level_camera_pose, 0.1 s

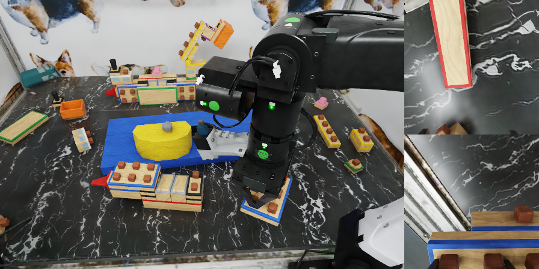R 95 356 256, 1 100 -3, 46 2 89, 45. L -462 424 304, -31 95 9, 35 3 94, 57. Camera 505, 0 67 74, 100 0 0
R524589314501600497546502589045 L385606326469595509535503594057

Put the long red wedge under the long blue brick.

R524588314500600498546502589000 L382607325465593509529501596058
